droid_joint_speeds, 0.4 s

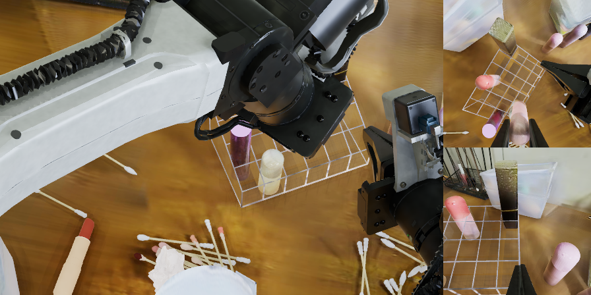R joints 9 123 41 65 -25 -7, 454 -82 47, 79 56 -26, 58 -82 1, 1. L joints -32 110 92 -46 -6 -6, 407 -6 139, 43 -15 -89, -41 -91 -4, 20. Camera -14 -44 765, 50 13 -86, 25 -97 0

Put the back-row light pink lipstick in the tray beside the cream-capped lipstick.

[0.00, 0.00, 0.00, 0.00, 0.00, 0.00, 1.00, -0.01, 0.09, -0.01, 0.04, 0.00, -0.01, 0.90]
